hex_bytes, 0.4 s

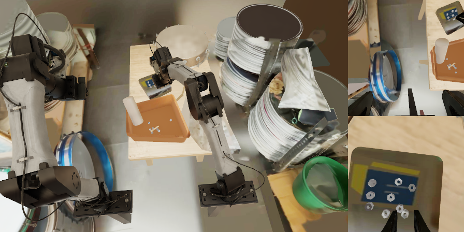R -81 798 715, -28 86 42, 83 0 56, 23. L -335 527 428, -2 88 47, 100 -2 8, 92. Camera 833, -1 84 54, 100 1 0

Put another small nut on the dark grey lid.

8667B751F764730959BE5800800800800800800000
